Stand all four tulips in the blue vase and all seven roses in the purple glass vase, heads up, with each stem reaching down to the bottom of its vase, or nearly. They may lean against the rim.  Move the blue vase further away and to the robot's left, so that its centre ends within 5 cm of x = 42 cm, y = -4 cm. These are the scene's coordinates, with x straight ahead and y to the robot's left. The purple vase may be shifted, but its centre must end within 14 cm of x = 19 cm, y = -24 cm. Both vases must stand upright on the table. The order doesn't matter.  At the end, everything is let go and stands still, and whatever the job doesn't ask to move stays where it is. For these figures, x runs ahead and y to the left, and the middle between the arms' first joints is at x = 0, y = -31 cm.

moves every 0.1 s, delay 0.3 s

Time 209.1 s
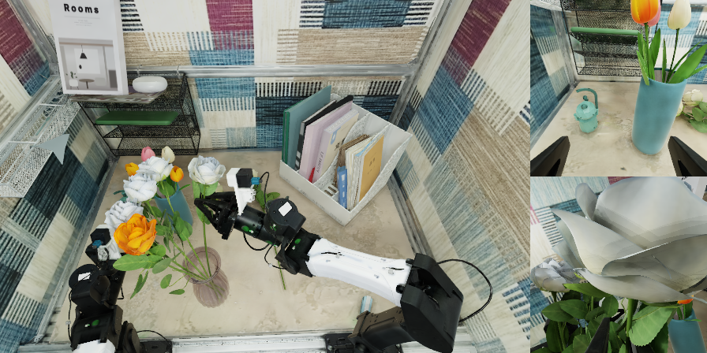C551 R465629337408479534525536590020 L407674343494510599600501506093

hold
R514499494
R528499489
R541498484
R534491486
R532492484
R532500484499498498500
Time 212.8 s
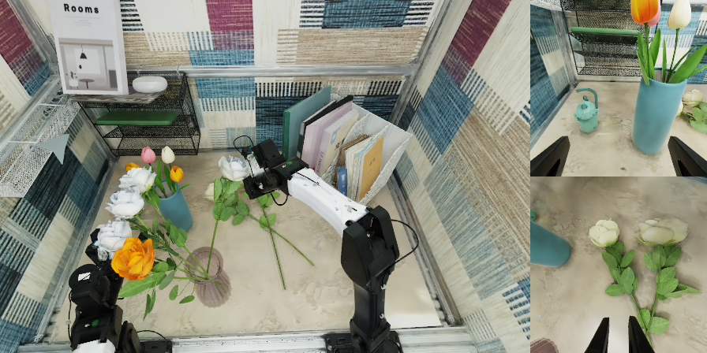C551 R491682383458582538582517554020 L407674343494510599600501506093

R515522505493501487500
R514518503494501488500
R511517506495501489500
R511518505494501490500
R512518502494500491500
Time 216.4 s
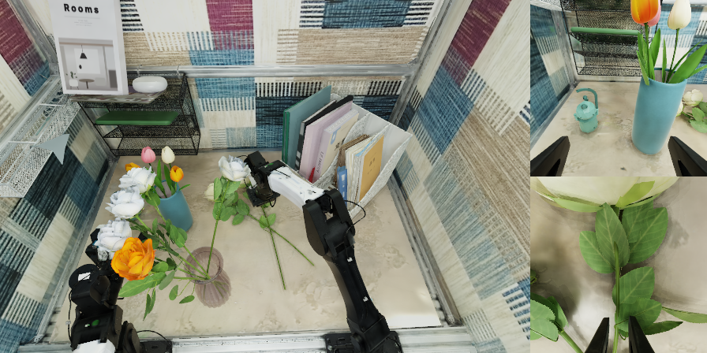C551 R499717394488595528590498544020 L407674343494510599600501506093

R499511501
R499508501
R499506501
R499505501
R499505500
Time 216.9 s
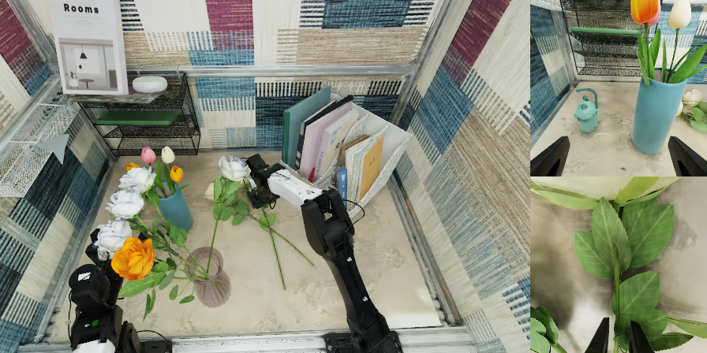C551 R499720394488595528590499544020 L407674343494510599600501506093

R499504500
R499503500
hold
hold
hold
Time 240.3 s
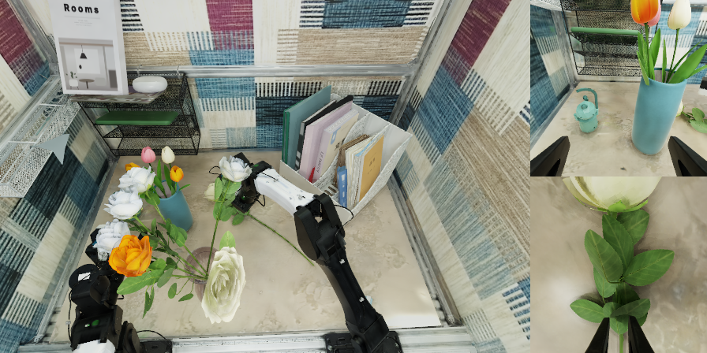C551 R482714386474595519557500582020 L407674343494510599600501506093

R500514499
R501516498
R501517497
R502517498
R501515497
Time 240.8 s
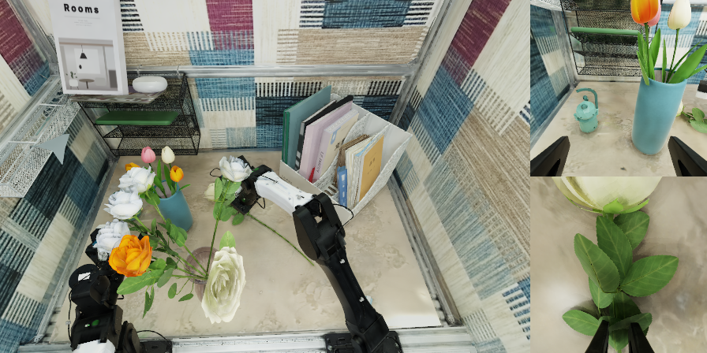C551 R481717387472594520557499582020 L407674343494510599600501506093

R502513497
R502513496498498499500
R503513496497498499500
R503513496497498499500
R503512496497498499500
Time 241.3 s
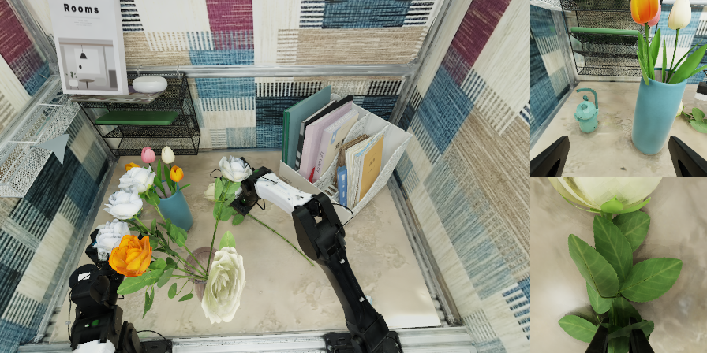C551 R481718388472593521556498583020 L407674343494510599600501506093

R503512496497499499500
R502511496
R501509497
R501507498
R501505499
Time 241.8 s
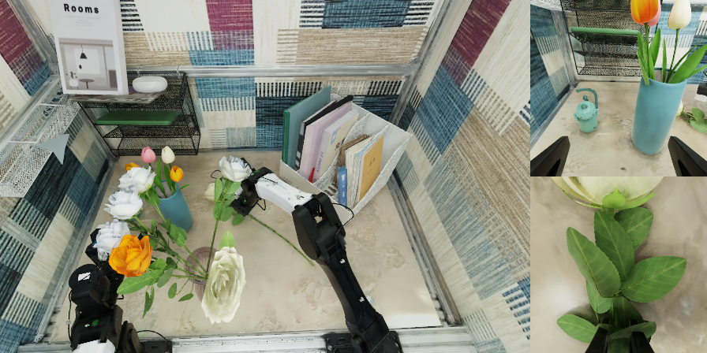C551 R482719387471594520555499583020 L407674343494510599600501506093

R500503499
hold
hold
hold
R500500500500500500495
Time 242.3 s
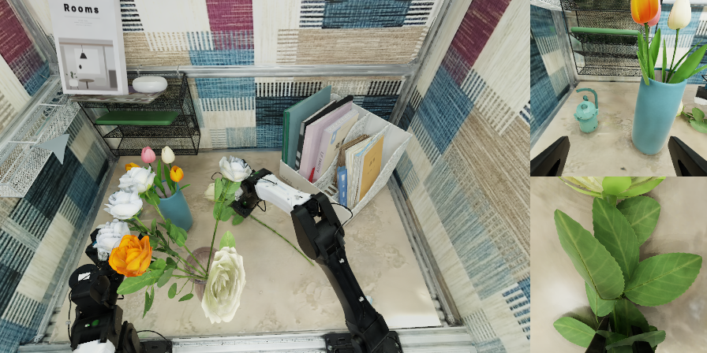C551 R482721386472594518555500583020 L407674343494510599600501506093

R500500500500500500495
R500500500500500500494
R500500500500500500494
R500500500500500500495
R500500500500500500495
R500500500500500500495
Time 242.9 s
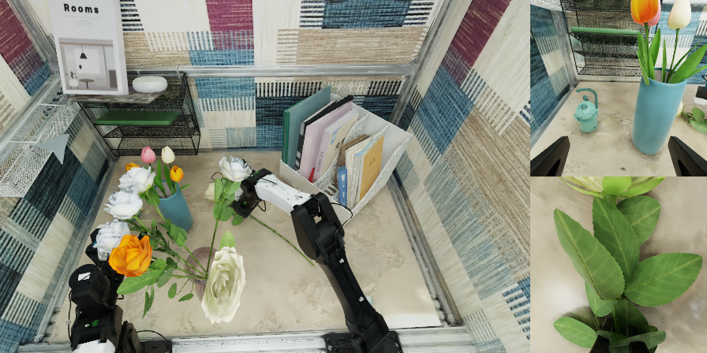C551 R482721386472594518555500583011 L407674343494510599600501506093

R500500500500500500495
hold
hold
hold
R500500500500500500507
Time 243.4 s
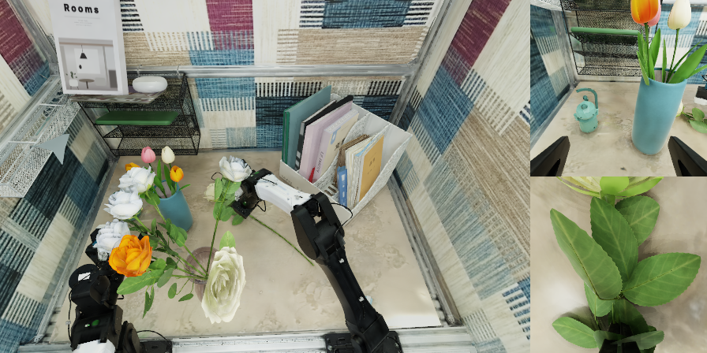C551 R482721386472594518555500584005 L407674343494510599600501506093

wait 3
R500476500
R500453500
R501434500501502504500
R501424499502505507500
R513428485498508513500
R520422478498512519500
R516432483500510517500
R516433481501510520500
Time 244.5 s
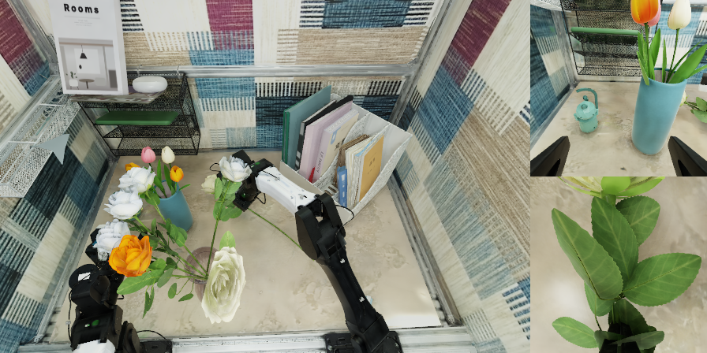C551 R482708386470594517557503582005 L407674343494510599600501506093

R517439475501510523500
R527445458497512525500
R528437457499513528500
R520435465503512528500
R512441470505510527500
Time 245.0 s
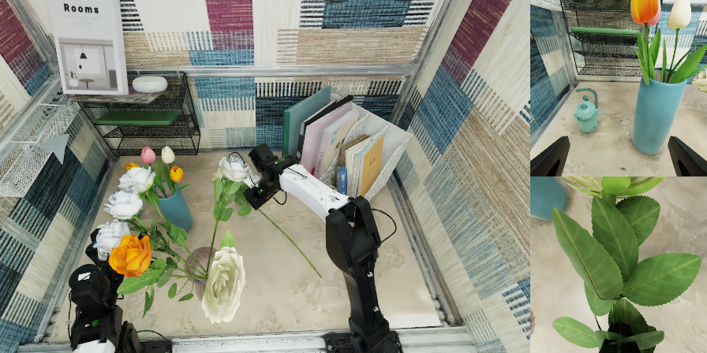C551 R495693373456588515566521572005 L407674343494510599600501506093

R509451471504508524500
R504465481503505518500
R505467480503504517500
R507467476504503518500
R513467466504504520500
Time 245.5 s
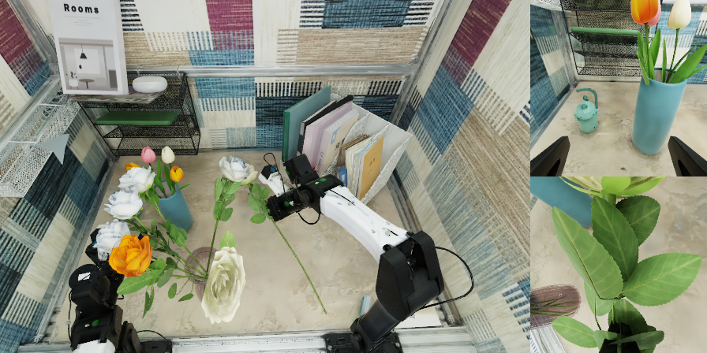C551 R504678358436574522568540561005 L407674343494510599600501506093

R508466475505503517500
R505464475506500518500
R504468472506498518500
R509473462504498518500
R506473470505498515500
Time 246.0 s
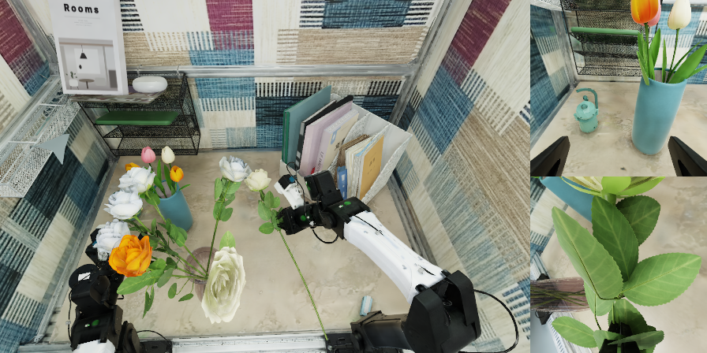C551 R509673348427563525563550559005 L407674343494510599600501506093

R503469470507494515500
R502470468508491515500
R505473459507489516500
R504467455510486516500
R502464454512484515500
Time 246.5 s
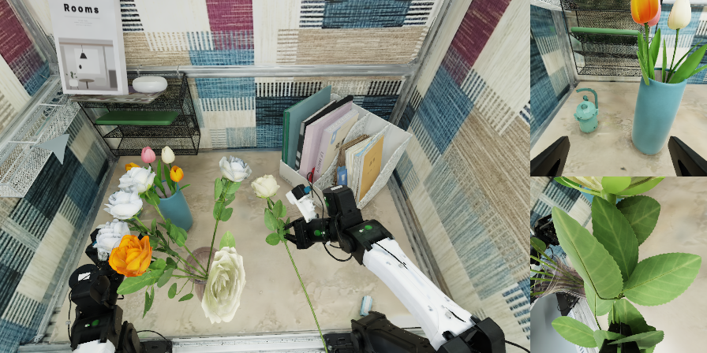C551 R513668334416549523552560561005 L407674343494510599600501506093

R500468459511484512500
R499466458512482511500
R499463456514481511500
R496452457519481510500
R494439459523482511500
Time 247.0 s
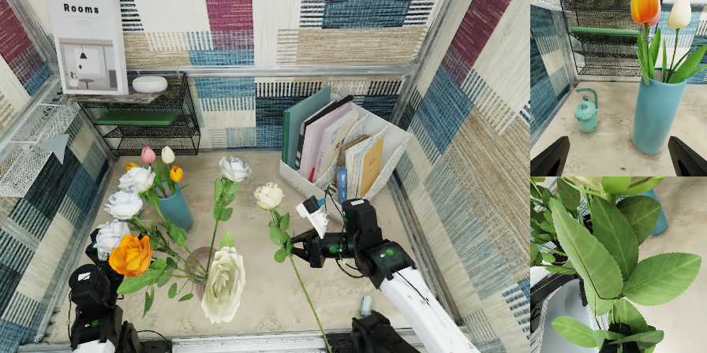C551 R514658320407533512531559574005 L407674343494510599600501506093

R488426468527486511500
R484422476528491512500
R482420487527497514500
R482417497525503516500
R484414504523507520500
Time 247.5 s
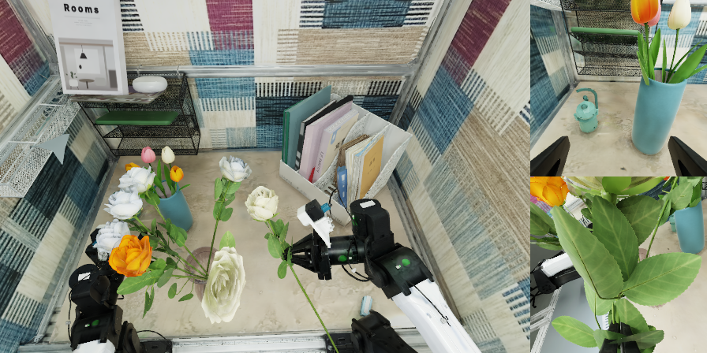C551 R509638308402521499508541591005 L407674343494510599600501506093

R485413507521509523500
R490414507520509526500
R494412504519508528500
R499410501520506530500
R503409497520504531500
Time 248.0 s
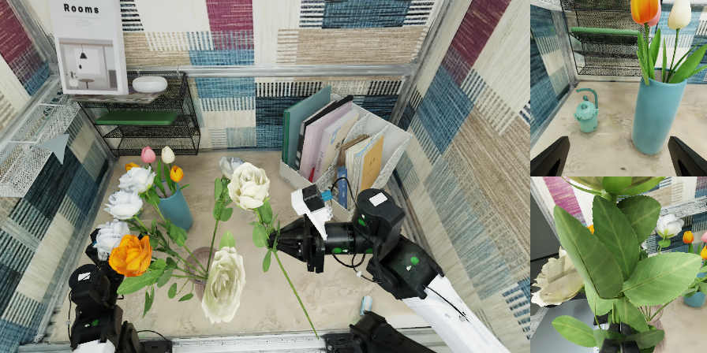C551 R501616308400504501502523597005 L407674343494510599600501506093

R506410493520501531500
R509429491516501525500
R511429487516500525500
R511433486517498525500
R511427484520496528500
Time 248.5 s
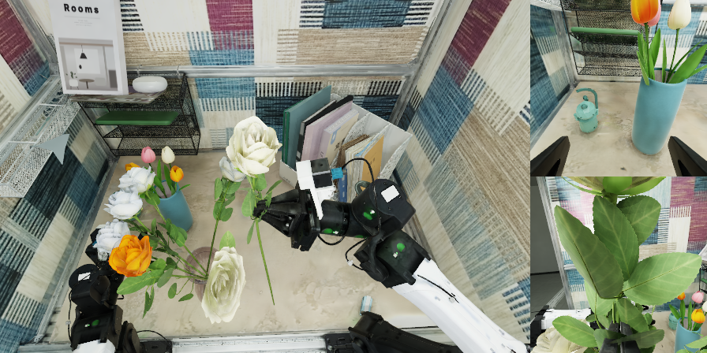C551 R495593311403476501499505600005 L407674343494510599600501506093

R503448488518497525500
R496469490515496522500
R500480489511498517500
R499488494507500513500
R499491496504502510500
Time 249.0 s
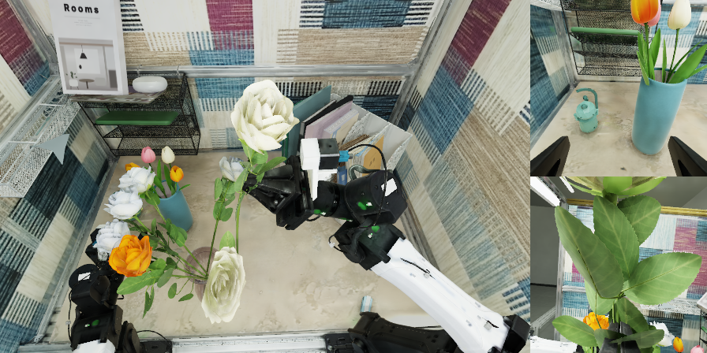C551 R491581311410457490495488599005 L407674343494510599600501506093

R498492497503502508500
R496496500502503507500
R497496502501503506500
R499495501501503506500
R501493501501504505500
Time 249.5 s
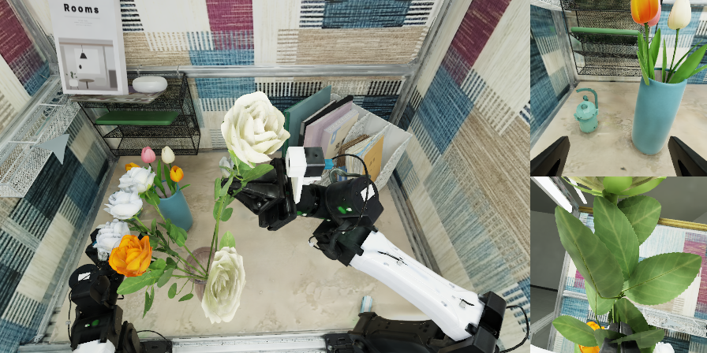C551 R485583311413453485493483598005 L407674343494510599600501506093

R502493500501504505500
R501493500501503505500
R500495501501503505500
R501494501500503505500
R504492500500503505500
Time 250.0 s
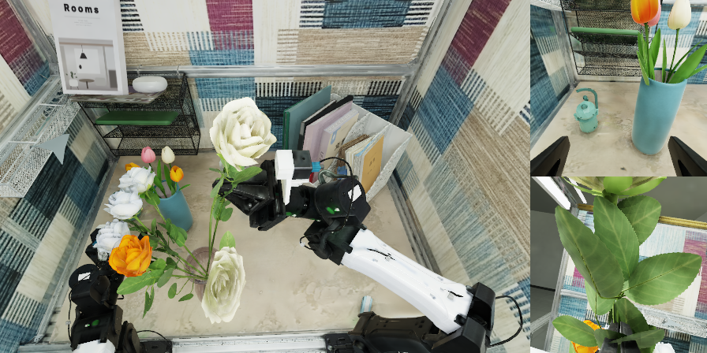C551 R483585312413452485493483598005 L407674343494510599600501506093

R506489498501503505500
R508488498501503505500
R507489498500503505500
R507489498500503505500
R507490498500503504500
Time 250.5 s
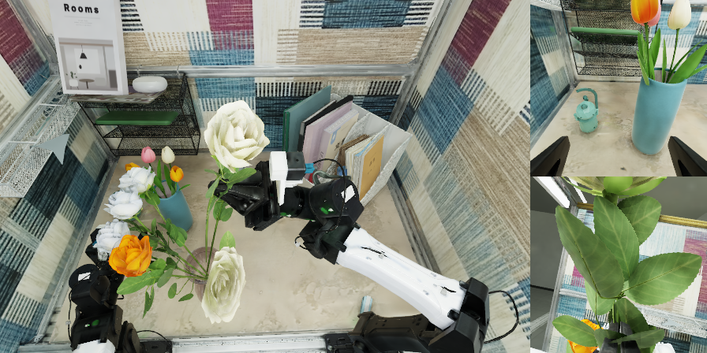C551 R481586313413452485493483598005 L407674343494510599600501506093

R506492498501502503500
R506493497
R505495497
R503497497
R501499498
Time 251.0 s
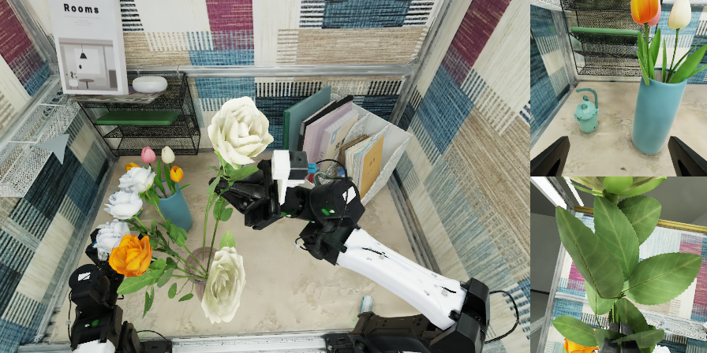C551 R482584313415449488496483598005 L407674343494510599600501506093

hold
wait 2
R499516501501503499500
R499531502502506499500
R500533503502507499500
R498533503502506500500
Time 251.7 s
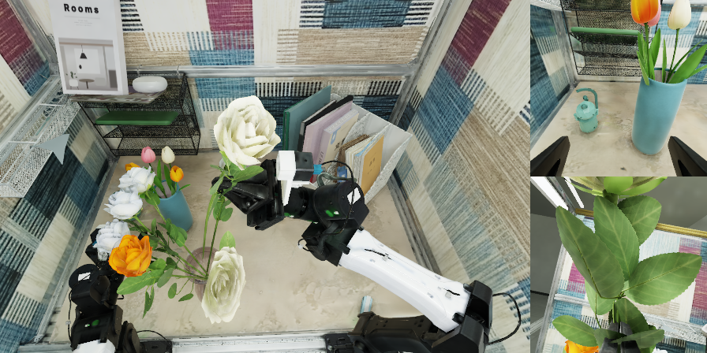C551 R483586312415449488498482598005 L407674343494510599600501506093

R497531503503505500500
R497527501503504501500
R492528502502502500500
R488529502
R488525503
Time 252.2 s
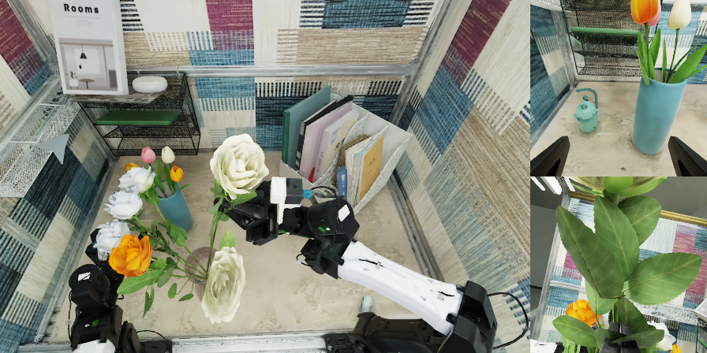C551 R481601313412453493502482598005 L407674343494510599600501506093

R485532506500501499500
R486533506500501499500
R489529505500500499500
R488534506498500498500
R489536506498500497500
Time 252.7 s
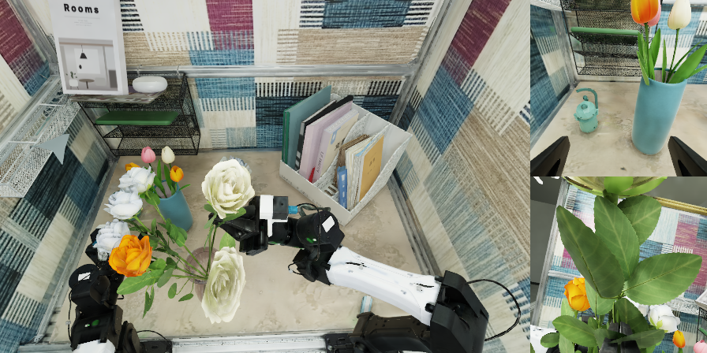C551 R477612314411454494503481598005 L407674343494510599600501506093

R489538506497500497500
R491529505498500498500
R493524504498500499500
R494519503499499499500
R494521503498499499500
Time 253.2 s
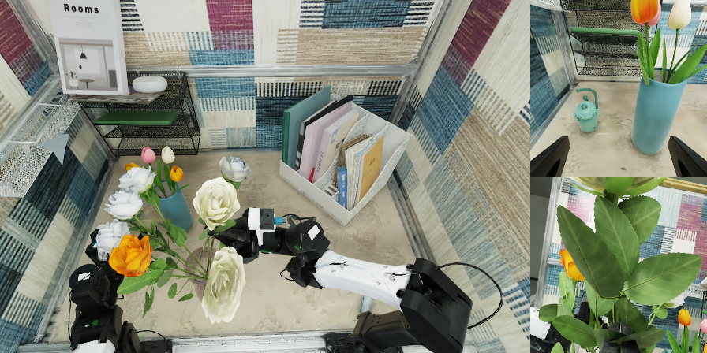C551 R473627316409459496502485599005 L407674343494510599600501506093

R494520503
R495518503498499498500
R496514502
R497512502
R496514502498499499500
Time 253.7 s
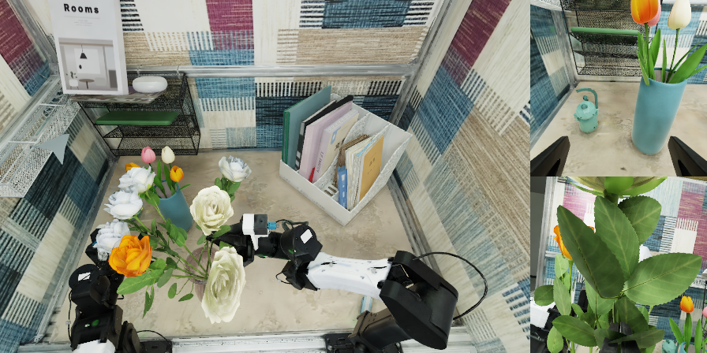C551 R471634317408461496502487599005 L407674343494510599600501506093

R495515502498499498500
R496515502497499498500
R497511501
R498509501
R498507501
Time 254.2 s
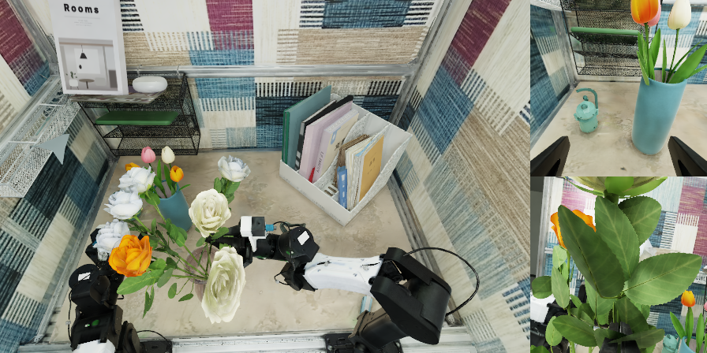C551 R470637318408462497501488599005 L407674343494510599600501506093

R498506501
R497507501
R497507501
R498506501
R499503500
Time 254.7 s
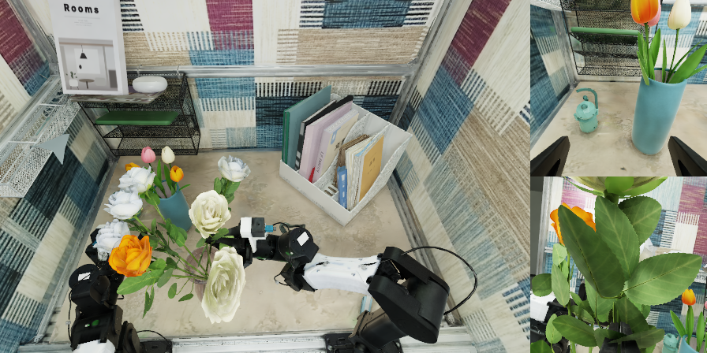C551 R470637318408462497501488599005 L407674343494510599600501506093

hold
hold
hold
hold
R500501500500500500536
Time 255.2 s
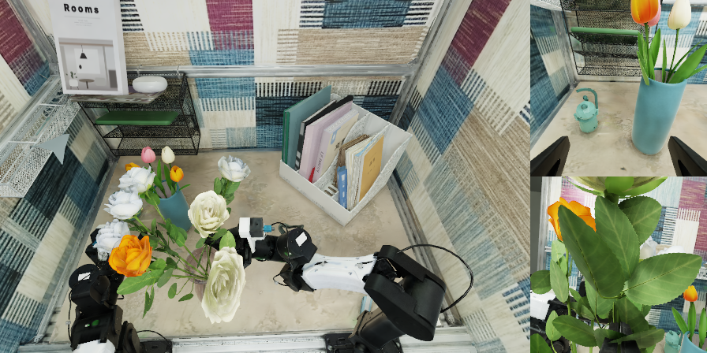C551 R469639318407462497501489599005 L407674343494510599600501506093

R500501500500500500536
R500501500500500500521
hold
hold
hold
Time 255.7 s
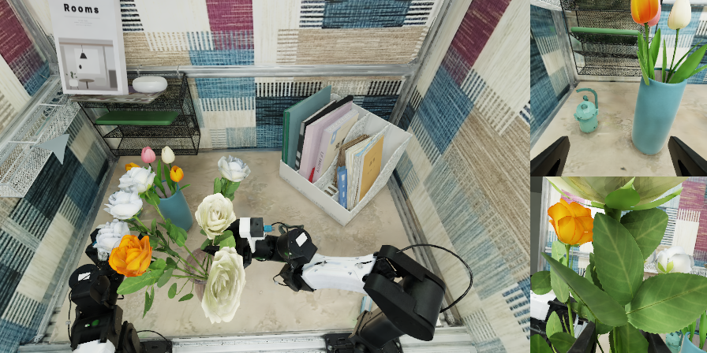C551 R469639318408462497501489599040 L407674343494510599600501506093

hold
hold
R515501501499503496500
R530502502498505493500
R542501502497507491500
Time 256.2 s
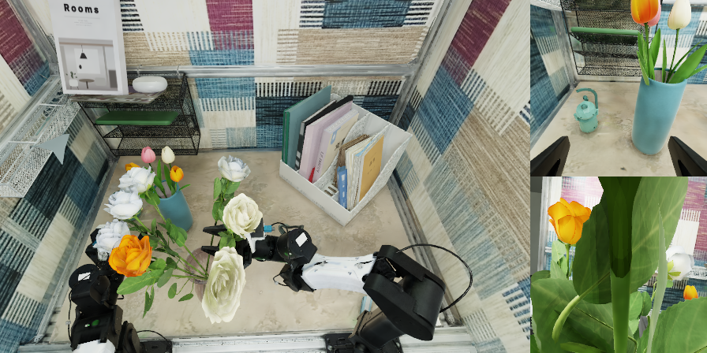C551 R469639318408462497501490599040 L407674343494510599600501506093

R532494502499505494500
R526509501497507490500
R522528503493510484500
R522541504491514480500
R520540506492517480500
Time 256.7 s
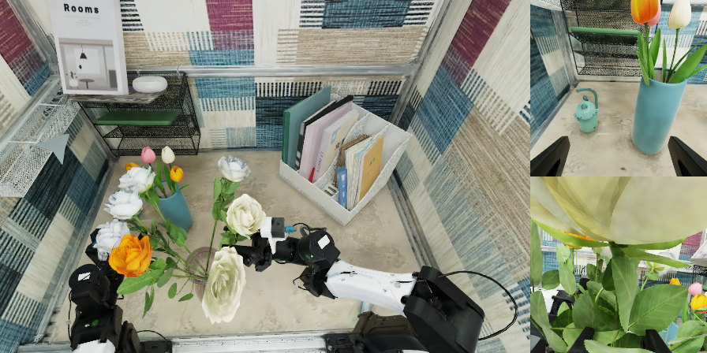C551 R481637318406467504507492599040 L407674343494510599600501506093

R515544508492519479500
R513551509490520477500
R514552509490520477500
R516551510491521477500
R519552505492519478500
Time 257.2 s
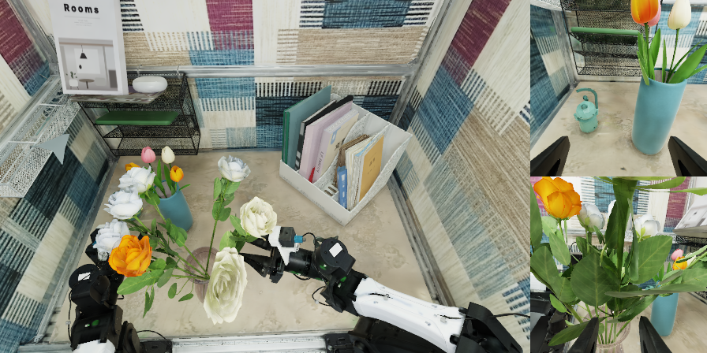C551 R489650317403488523524500597040 L407674343494510599600501506093

R521553499493516478500
R519544498495512482500
R518539492497506484500
R518536486497501487500
R517535479498497488500
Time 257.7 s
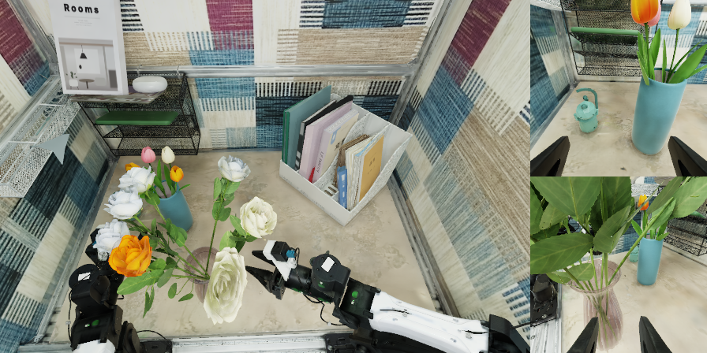C551 R495667315410515541541502591040 L407674343494510599600501506093

R513525483499497491500
R510521484499496492500
R509517486500497494500
R509517486500496494500
R508515488500496495500
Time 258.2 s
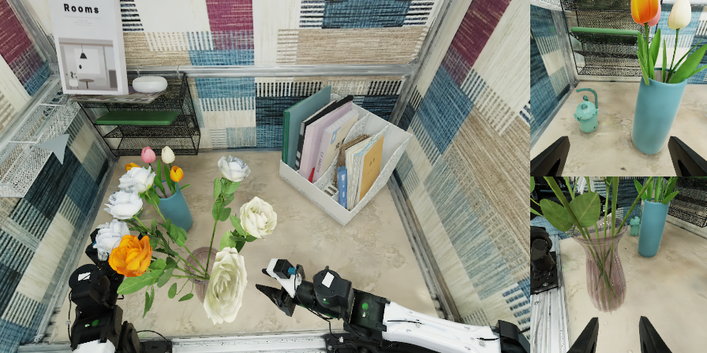C551 R500678309412527539541501591040 L407674343494510599600501506093

R506510491500497497500
R505508491500497497500
R504507492500497497500
R504505493501498498500
R504505493501498499500
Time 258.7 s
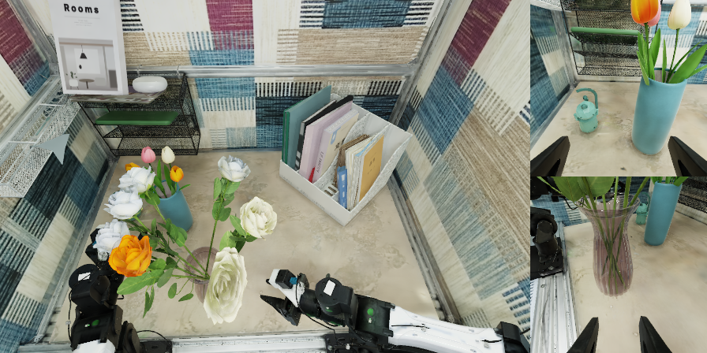C551 R503684305412533535537500593040 L407674343494510599600501506093

R504505493501497499500
R503502496
R502500498
R501498498
R501497498
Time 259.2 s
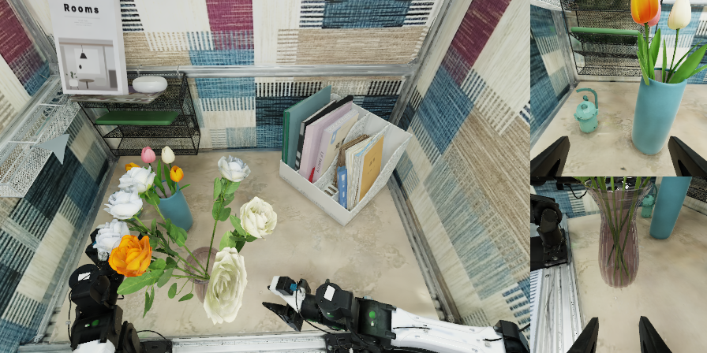C551 R504687302412536533535500594040 L407674343494510599600501506093

R501497498
R500496498
R500497499
hold
hold
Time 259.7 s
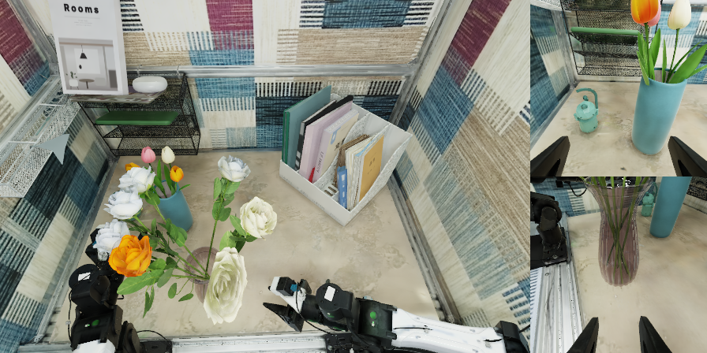C551 R504687302412535533535500594040 L407674343494510599600501506093

R500499498
hold
hold
hold
hold
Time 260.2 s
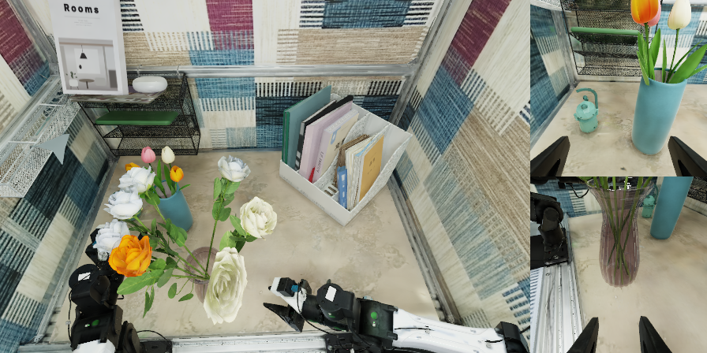C551 R504687302412535532534499594040 L407674343494510599600501506093

hold
hold
hold
hold
hold
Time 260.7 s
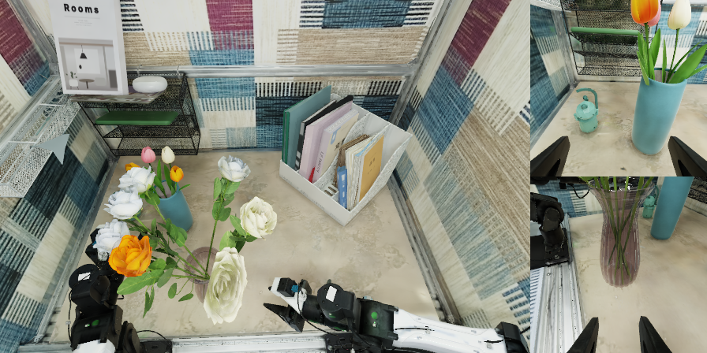C551 R504687302412535532534499594040 L407674343494510599600501506093

hold
hold
hold
hold
hold
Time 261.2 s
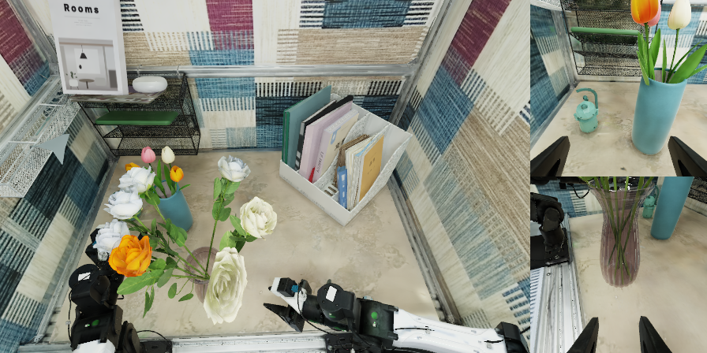C551 R504687302412535532534499594040 L407674343494510599600501506093

done
